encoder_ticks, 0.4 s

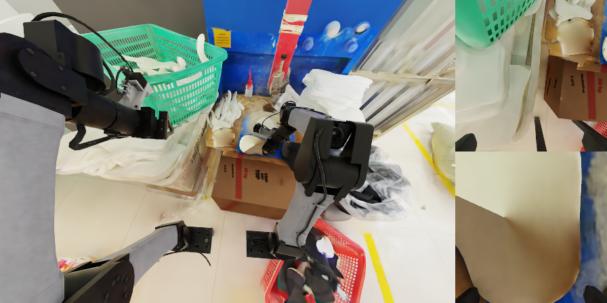R joints -7 120 88 -51 -12 -69, 418 -180 24, 12 21 -97, 88 -47 1, 91. L joints 13 76 100 -84 7 12, 274 218 311, 49 0 -87, 0 -100 0, 92. Camera 47 -17 583, 51 7 -86, 6 -100 -4
1970,3411,3044,1463,1910,1266,91,2201,2913,3181,1089,2133,2183,92

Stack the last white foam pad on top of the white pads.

1978,3424,3048,1457,1912,1267,92,2201,2913,3181,1089,2133,2183,92
